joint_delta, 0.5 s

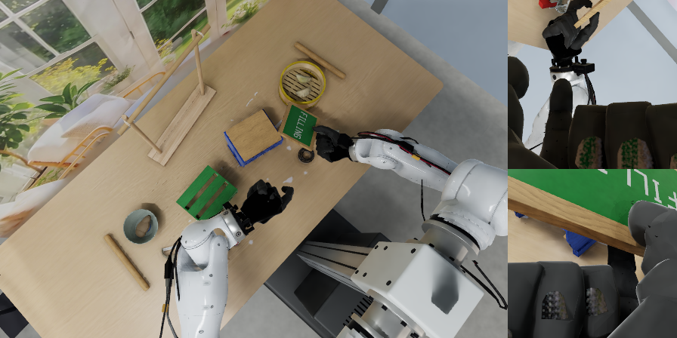R joints -128 -61 93 -123 110 10 -43, 359 -254 129, 98 -18 7, -15 -47 87, 5, tips 4 -142 172, 6 -168 176, 3 -140 115, 13 -136 104, 23 -130 90. L joints 49 -38 -28 -105 90 -38 49, 297 -1 265, -14 -45 -88, -4 -89 46, 24, tips -26 135 182, -24 179 184, -9 137 114, 2 136 103, 13 133 91. Camera 287 129 1130, 12 -16 -98, -75 -66 1

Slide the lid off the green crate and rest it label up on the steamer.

R538514524535464490445495t500499500i500500500r500500500l500500500 L486505518500492509501503t501500500i501499500
